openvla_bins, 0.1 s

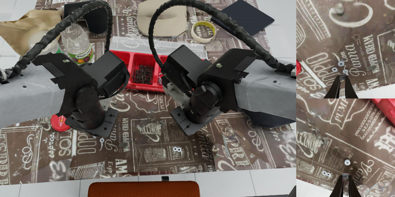R 100 63 531, -7 39 92, 83 -49 27, 10. L -123 77 529, -1 42 91, 95 28 -12, 11. Camera 559, 2 -43 -90

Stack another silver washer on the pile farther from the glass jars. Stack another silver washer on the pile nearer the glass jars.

128 129 131 127 127 124 16 128 130 131 128 128 128 13
